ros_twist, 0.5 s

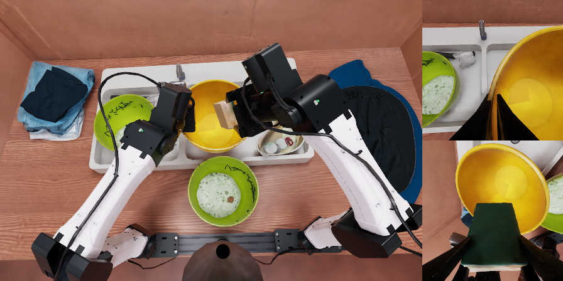R 286 -22 359, 35 46 -81, -81 -29 -51, 55. L 348 117 267, 68 -5 -73, -5 -100 2, 6. Camera 3 19 887, 38 2 -93, -3 -100 -4

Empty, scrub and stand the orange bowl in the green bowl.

right_twist: {linear: {x: 0.032, y: 0.009, z: -0.044}, angular: {x: -0.08, y: 0.04, z: -0.04}}
right_gripper: {position: 0.014}
left_twist: {linear: {x: 0.001, y: 0.003, z: -0.001}, angular: {x: 0.10, y: -0.12, z: 0.02}}
left_gripper: {position: 0.000}
